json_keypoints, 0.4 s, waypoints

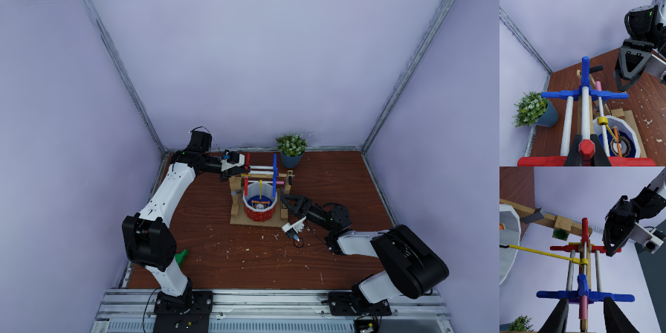R 293 -53 228, 47 87 13, -34 4 94, 37. L 361 80 314, 8 -94 -33, -92 6 -38, 10. Camera -104 50 895, 64 3 -77, 1 -100 -3
{"right": {"points": [236.9, -158.1, 212.5, 302.6, -54.3, 201.9, 283.3, -52.0, 255.0]}, "left": {"points": [351.6, 192.5, 354.3, 346.9, 80.6, 308.5, 374.8, 78.9, 319.8]}}

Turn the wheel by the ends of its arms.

{"right": {"points": [237.6, -157.6, 211.3, 303.7, -54.0, 200.8, 284.0, -51.9, 254.9]}, "left": {"points": [358.6, 198.2, 351.9, 353.4, 84.5, 312.8, 372.2, 83.1, 319.5]}}
